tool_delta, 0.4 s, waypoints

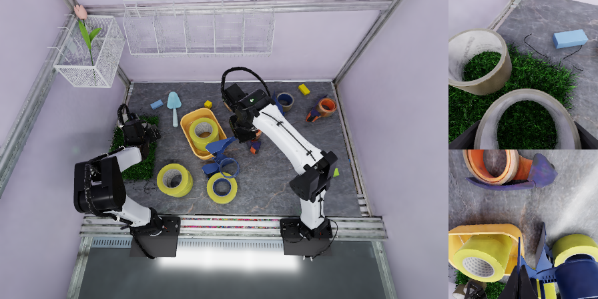R 37 674 330, -13 99 9, 35 13 -93, 3. L -402 805 420, -29 66 69, 92 0 39, 91. Camera 851, -3 93 38, 100 3 0

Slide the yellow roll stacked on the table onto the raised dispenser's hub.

R500500500500500500497 L509501433500500500501
